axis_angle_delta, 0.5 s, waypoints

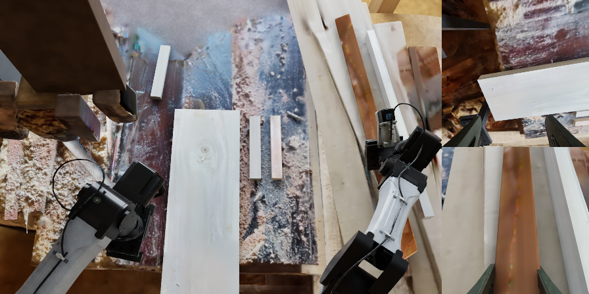R 510 -491 120, 70 -1 -72, 12 -98 13, 42. L 239 80 213, -1 -2 -100, 98 -17 -1, 69. Camera 91 -101 1076, 38 1 -92, 3 -100 0

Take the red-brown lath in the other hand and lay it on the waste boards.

right position: 0.0 -0.1 -0.3; rotation: 0.54 0.83 -0.12 0.3; gripper: 5.8
left gripper: 6.9
